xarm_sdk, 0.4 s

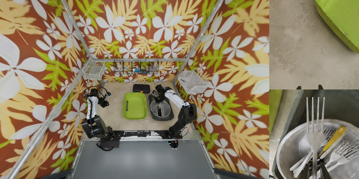R 305 -195 133, 7 6 -100, 46 -89 -3, 18. L 271 355 172, 27 -25 -93, -66 -76 1, 28. Camera -119 64 893, 63 0 -78, -1 -100 0
right.set_servo_cartesian([304.7, -194.6, 132.9, -178.5, -5.2, 27.5])
right.set_gripper_position(165)
left.set_servo_cartesian([270.7, 354.8, 172.3, 179.3, -21.5, -40.7])
left.set_gripper_position(255)

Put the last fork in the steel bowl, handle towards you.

right.set_servo_cartesian([264.5, -267.4, 120.2, -180.1, -6.8, 0.3])
right.set_gripper_position(0)
left.set_servo_cartesian([270.7, 354.5, 172.2, 179.2, -21.5, -40.7])
left.set_gripper_position(247)
